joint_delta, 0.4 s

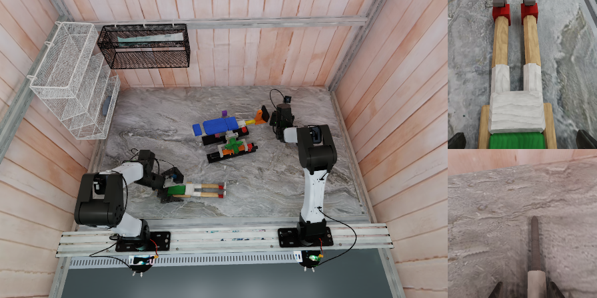R joints 5 127 72 22 15 12, 567 -290 23, 83 -17 -54, -22 -97 -4, 37. L joints -2 88 35 -38 49 94, 196 168 29, -5 -75 -66, -100 9 -2, 92. Camera -148 -5 966, 49 0 -87, -2 -100 -1

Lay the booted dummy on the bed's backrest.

R495513508502501489501 L459515477601493422501
